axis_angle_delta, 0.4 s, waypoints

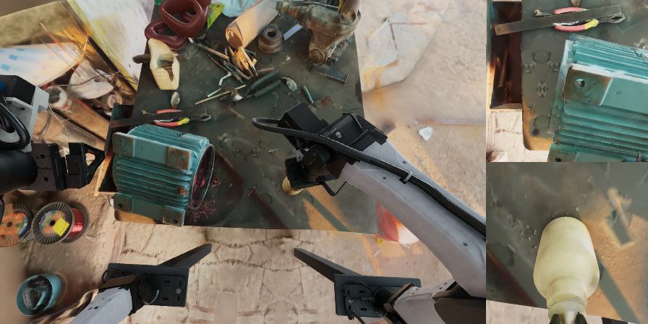R 292 -86 122, -1 -2 -100, 23 -97 1, 8. L 276 351 319, 48 -2 -88, -1 -100 2, 92. Camera 175 47 669, 27 3 -96, 4 -100 -2

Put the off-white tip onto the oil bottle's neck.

right position: -1.2 -0.9 -3.7; rotation: -0.61 0.79 0.00 6.5; gripper: 0.0
left position: 0.0 0.0 0.0
